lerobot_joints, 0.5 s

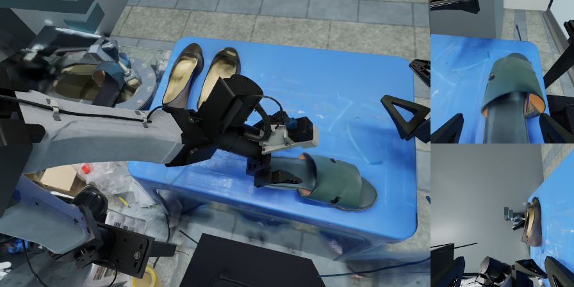R joints -4 100 31 68 -61 90, 374 -188 317, 54 84 -1, -2 0 -100, 91. L joints -43 101 47 14 35 25, 248 -48 224, 7 -85 -53, -100 -9 2, 88. Camera 59 -2 708, 35 22 -91, 25 -96 -13
{"right_j1.pos": -3.9, "right_j2.pos": 99.8, "right_j3.pos": 30.9, "right_j4.pos": 67.6, "right_j5.pos": -61.1, "right_j6.pos": 89.9, "right_grip.pos": 99, "left_j1.pos": -42.6, "left_j2.pos": 101.3, "left_j3.pos": 46.9, "left_j4.pos": 14.3, "left_j5.pos": 35.0, "left_j6.pos": 25.1, "left_grip.pos": 95}

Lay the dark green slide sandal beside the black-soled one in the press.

{"right_j1.pos": -3.9, "right_j2.pos": 99.8, "right_j3.pos": 30.9, "right_j4.pos": 67.6, "right_j5.pos": -61.1, "right_j6.pos": 89.9, "right_grip.pos": 100, "left_j1.pos": -43.2, "left_j2.pos": 110.6, "left_j3.pos": 42.0, "left_j4.pos": 28.0, "left_j5.pos": 34.4, "left_j6.pos": 24.8, "left_grip.pos": 96}
